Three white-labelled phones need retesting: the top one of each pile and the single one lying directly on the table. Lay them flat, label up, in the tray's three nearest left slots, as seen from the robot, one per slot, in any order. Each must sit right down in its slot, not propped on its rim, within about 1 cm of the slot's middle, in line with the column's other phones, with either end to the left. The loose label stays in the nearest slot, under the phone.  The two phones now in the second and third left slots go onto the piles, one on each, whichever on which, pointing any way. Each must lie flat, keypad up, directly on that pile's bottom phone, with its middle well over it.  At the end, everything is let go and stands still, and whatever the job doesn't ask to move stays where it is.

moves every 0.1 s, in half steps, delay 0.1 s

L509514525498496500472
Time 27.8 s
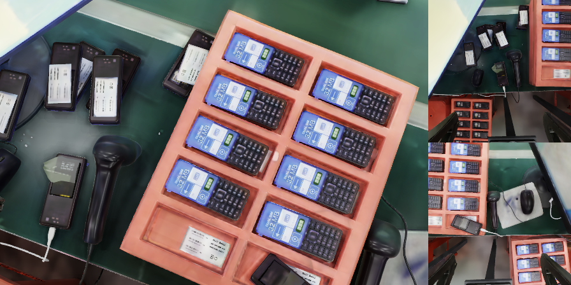C576 R549624229519588544593499463093 L434624269515589544593502463093

L519530547494490501472
L518532552494490501485
L524538561494488501500
L522536563496484503500
L527540570494482503500
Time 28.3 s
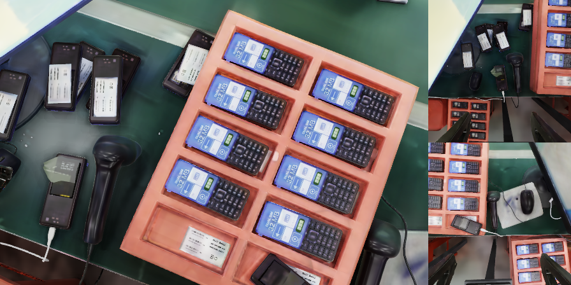C576 R549624230519588544593499463093 L437630277513591540594501467066

L529546576494480503500
L527542578496480503500
L525534577500480502500
L527534576500480500500
L526538574500480500500
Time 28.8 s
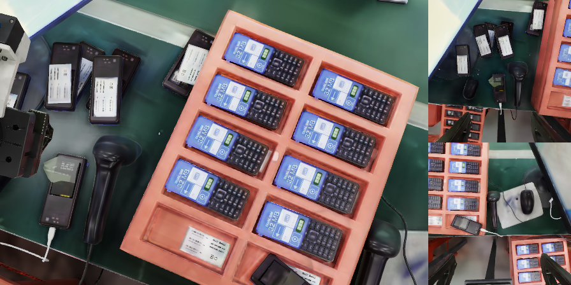C576 R549624230519588544593499463093 L443642290507594533597501476066

L526544572498480500500
L525550569496480501500
L525552567496482501500
L524552565496482501500
L523558559496482501500
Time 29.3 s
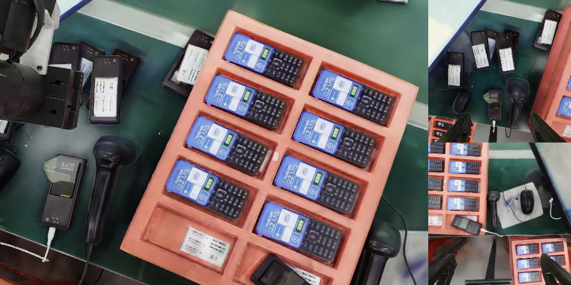C576 R549624230519588544593499463093 L448655304503596528599500487066

L523562557496482501500
L522566553494482503500
L521570549496484503500
L518572543498486502500
L515570536498486500500
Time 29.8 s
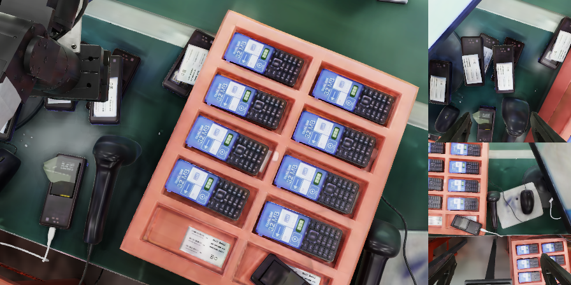C576 R549624230519588544593499463093 L452670314500597524600501496066

L511568528500490502500
L510564521500494502500
L507558513
L506552509
L505542505
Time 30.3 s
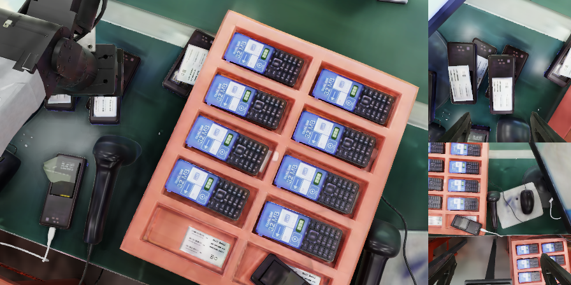C576 R549624230519588544593499463093 L453679318501597525600500499066

L502538502
L502536498
L501536496495498505500
L501540494495498505500
L501540494495498505500
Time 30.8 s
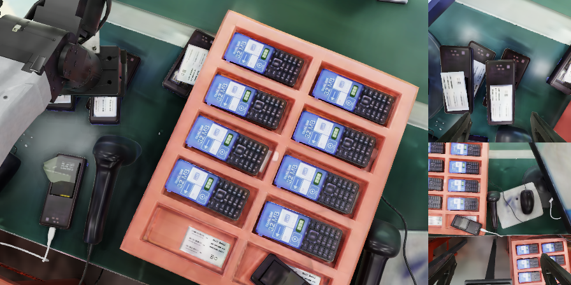C576 R549624230519588544593499463093 L453684319501597526600499500066

L500540492495500505500
L501534494495500505500
L500528492495500505500
L500524492495500505500
L500522490495500505500
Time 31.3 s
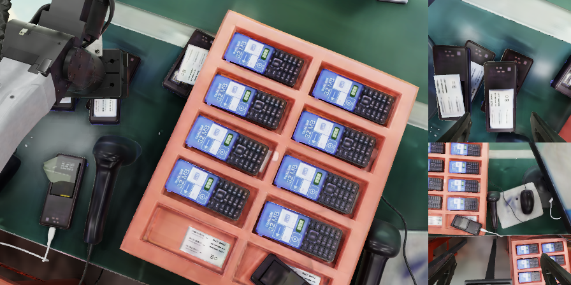C576 R549624230519588544593499463093 L454686320501597526600499500066

L498520490495500505500
L498520488495500505500
L498518490494500503500
L499512494
L499506496
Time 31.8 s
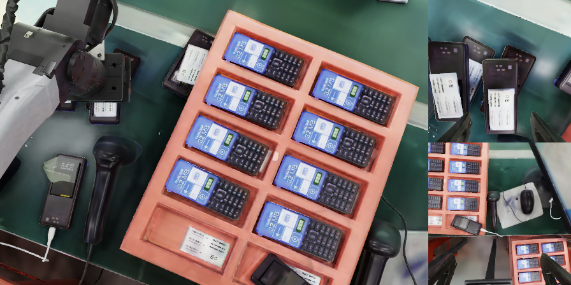C576 R549624230519588544593499463093 L454689319499597524600501500066

hold
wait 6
L504504501
L509510504
L509516504
L507522505
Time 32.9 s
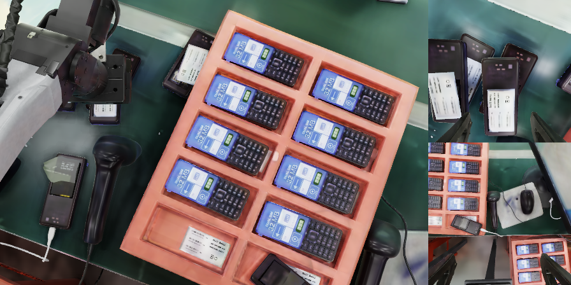C576 R549624230519588544593499463093 L454689318499597523600501500066

L503526506
L501526506
L501528508
L502526510
L502522510
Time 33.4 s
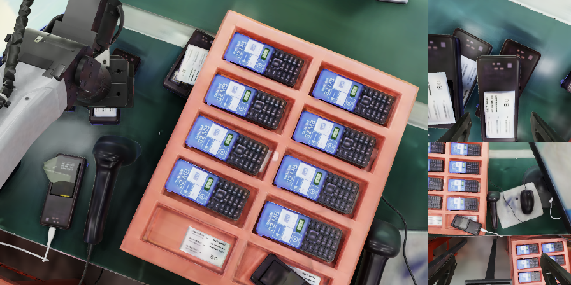C576 R549624230519588544593499463093 L454693318499597522600501500066

L502516510
L502510510
L502508510
L501508508
L501508508
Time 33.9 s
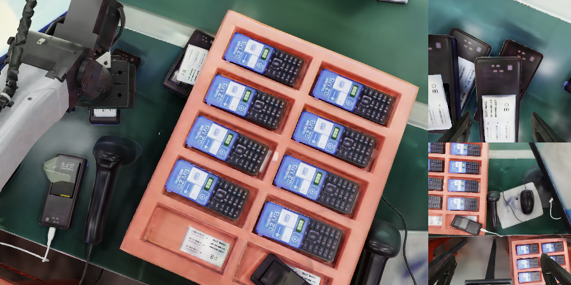C576 R549624230519588544593499463093 L454694318499597523600501500066

L501508506
L501504504
hold
hold
hold
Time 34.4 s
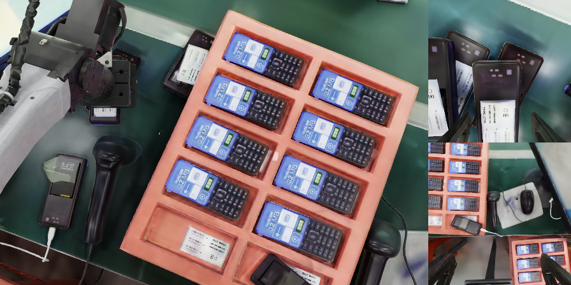C576 R549624230519588544593499463093 L455695319499597524600501500066

hold
L500500500500500502470
L500500500500500502470
L500500500500500502483
L500500500500502500490
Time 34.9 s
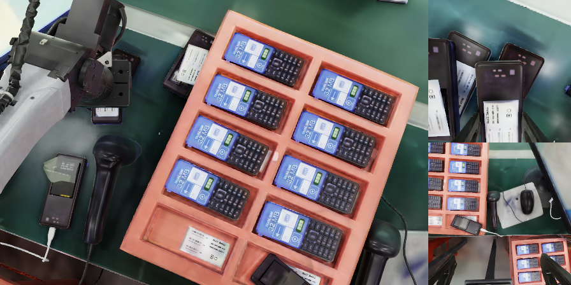C576 R549624230519588544593499463093 L454695319499597524600501500046

L500500500500502500490
L500500500500502500490
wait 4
L502464500
L500430500
L502396500500506500490
L505368503502514500490
L506376491502528500490
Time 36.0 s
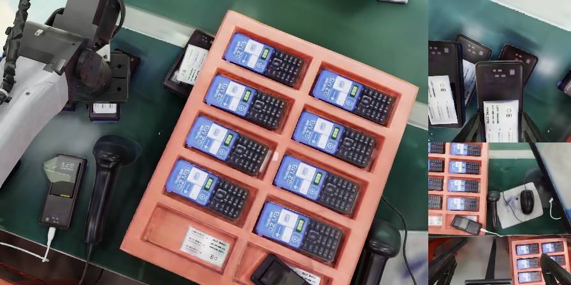C576 R549624230519588544593499463093 L455687320499597523600502498046

L509392474500540498490
L515420450498550498490
L524424445499554496490
L532432441505556495490
L539444438505558493490
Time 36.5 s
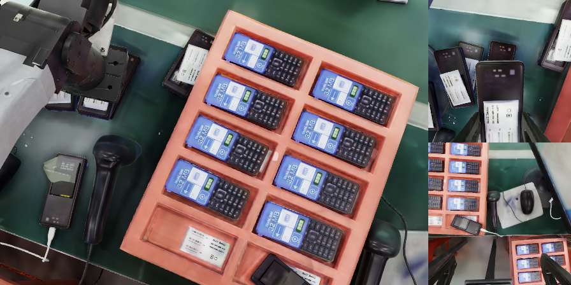C576 R549624230519588544593499463093 L456678315502598520597503476046

L541456435505560493490
L543460445507560493490
L541460448508558490490
L543458449508558490490
L543456449508558488490
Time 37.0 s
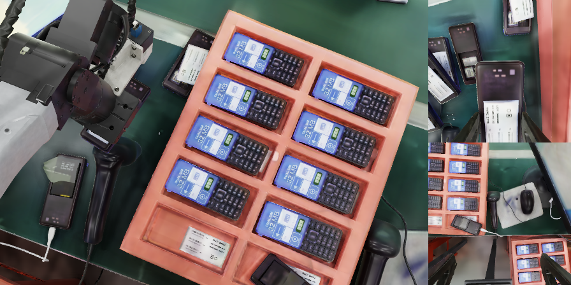C576 R549624230519588544593499463093 L462677301509599514581501441046

L543456449510558488490
L543460447508558488490
L543460445508558488490
L545460445508558488490
L542462443506558489490
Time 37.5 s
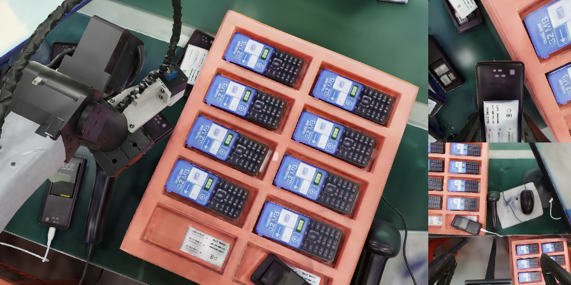C576 R549624230519588544593499463093 L468676292514598510559500419046

L542462441506558489490
L542464439504558489490
L539466436502558489490
L538466434502558489490
L536466432500558490490
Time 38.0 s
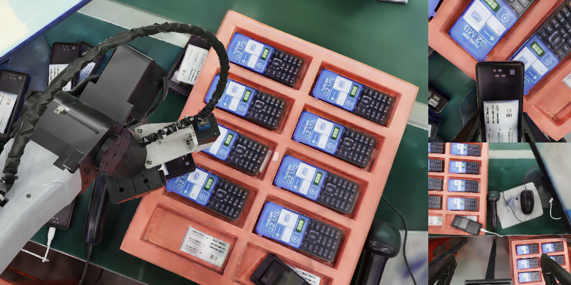C576 R549624230519588544593499463093 L476675282519598505524500403046

L536466430500556490490
L535466428500556488490
L533468429498556488490
L522468445498540490490
L521470449498536490490
